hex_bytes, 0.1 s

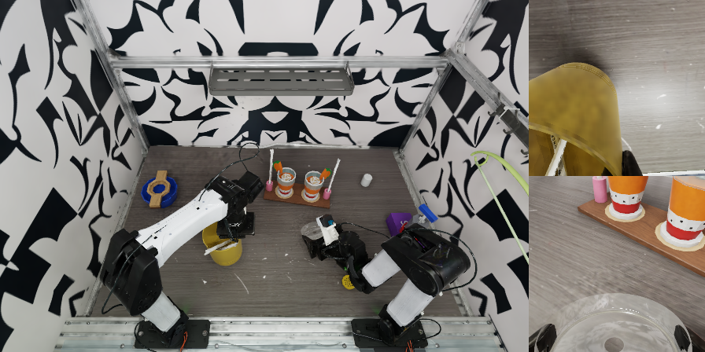R 185 847 453, -46 41 79, 86 -1 51, 86. L -65 742 386, 5 100 8, 100 -5 -3, 4. Camera 883, 1 77 64, 100 -1 0

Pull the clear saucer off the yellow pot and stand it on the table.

8008008008008008002C0800800800800800800FFF
